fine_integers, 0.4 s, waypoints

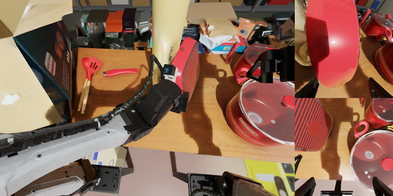R 272 -270 310, 45 0 -89, 2 -100 1, 93. L 303 -66 160, 74 -47 -48, -37 -88 30, 82. Camera 53 8 563, 47 7 -88, 7 -100 -4
27188,-27042,30951,30542,330,7274,9320,30338,-6596,16034,23595,-2668,12566,8161

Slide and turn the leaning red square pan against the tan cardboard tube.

27183,-27040,30956,30543,330,7277,9320,32582,-7204,17703,23027,-1972,13467,7484
